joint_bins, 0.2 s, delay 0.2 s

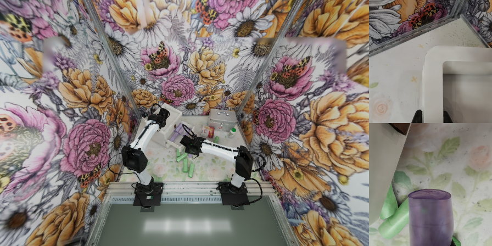R joints 57 102 81 -55 15 65, 242 -6 129, 35 6 -94, -15 -98 -12, 22. L joints -17 98 97 -69 -44 -71, 388 308 262, 44 59 -68, 85 -51 11, 17. Camera -128 55 901, 65 -1 -76, -1 -100 1

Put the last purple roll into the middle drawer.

123 157 181 112 123 140 28 128 128 128 128 128 128 8
